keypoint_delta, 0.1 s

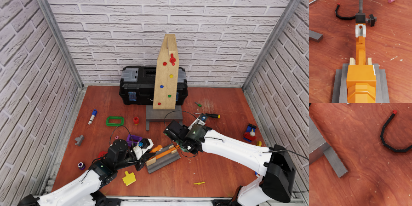R 180 720 403, 27 70 66, 81 20 -55, 12. L -3 748 316, 83 38 41, 45 0 -89, 16. Camera 887, 1 78 63, 100 -1 0

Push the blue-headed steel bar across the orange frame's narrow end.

R497508499503502496495500501 L500500500497500506503500494
